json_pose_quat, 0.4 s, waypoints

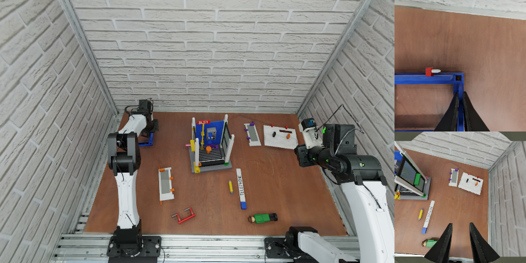R 264 -308 312, 67 -2 -75, 14 -98 15, 29. L 570 326 43, 45 4 -89, 10 -99 1, 6. Camera -121 68 897, 62 0 -78, 1 -100 1
{"right": {"position": [0.264, -0.308, 0.312], "rotation": [0.045, 0.930, 0.094, 0.353], "gripper": 0.029}, "left": {"position": [0.570, 0.326, 0.043], "rotation": [0.007, -0.971, -0.050, -0.232], "gripper": 0.006}}

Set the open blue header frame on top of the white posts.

{"right": {"position": [0.290, -0.272, 0.312], "rotation": [0.093, 0.877, 0.251, 0.400], "gripper": 0.028}, "left": {"position": [0.543, 0.297, 0.108], "rotation": [0.001, -0.969, -0.097, -0.227], "gripper": 0.000}}
